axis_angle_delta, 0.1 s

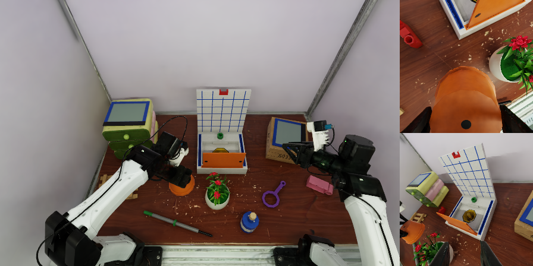R 292 -237 311, 72 60 -34, 46 -78 -42, 34. L 241 146 188, 26 -27 -93, -45 -88 13, 78. Camera -117 54 883, 63 2 -78, 1 -100 -1

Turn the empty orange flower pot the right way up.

right position: -0.2 0.5 0.1; rotation: 0.53 0.84 -0.14 8.2; gripper: 3.4
left position: 1.1 -1.3 4.1; rotation: -0.92 0.12 0.38 8.2; gripper: 6.1
